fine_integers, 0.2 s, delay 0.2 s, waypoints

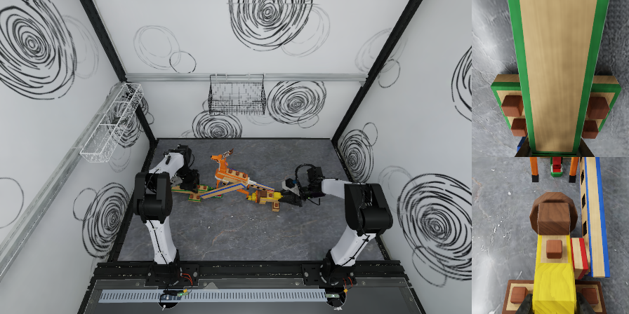R 310 -153 62, 8 87 -49, 100 -10 -1, 31. L 362 254 51, -5 -22 -97, 99 -13 -2, 32. Camera -126 65 886, 64 -1 -77, 0 -100 1
30998,-15272,6228,-16644,-15081,-9676,3105,36207,25409,5101,22420,19780,-2772,3211

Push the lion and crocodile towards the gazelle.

31693,-11305,6751,-16354,-14849,-9937,1802,35487,20055,5574,21829,19198,-4062,1831
